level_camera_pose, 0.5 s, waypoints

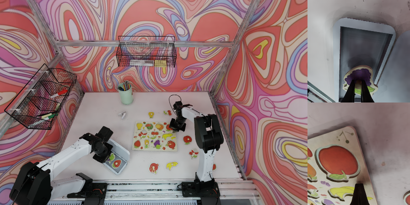R 145 872 477, -19 98 -4, 93 17 -33, 0. L -273 845 291, 4 100 7, 44 -8 90, 11. Camera 895, 0 76 65, 100 0 0
R536718369481598496593517467000 L432711323504600507544492590011

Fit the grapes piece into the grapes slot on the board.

L436685326505599510543489590000
